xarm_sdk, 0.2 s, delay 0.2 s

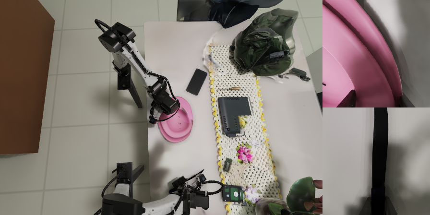R 301 -327 15, 17 8 -98, 47 -89 0, 17. L 227 61 23, 14 -17 -97, -84 49 -21, 51. Camera 197 -149 897, 2 25 -97, 100 -6 0
right.set_servo_cartesian([301.1, -326.5, 15.0, 179.7, -10.8, 27.8])
right.set_gripper_position(153)
left.set_servo_cartesian([226.5, 61.1, 23.3, -167.7, -4.2, -121.2])
left.set_gripper_position(459)

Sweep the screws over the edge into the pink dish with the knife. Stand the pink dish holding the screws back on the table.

right.set_servo_cartesian([299.5, -326.2, 13.3, 180.0, -10.8, 27.9])
right.set_gripper_position(450)
left.set_servo_cartesian([223.7, 63.3, 21.4, -168.6, -4.1, -121.2])
left.set_gripper_position(702)
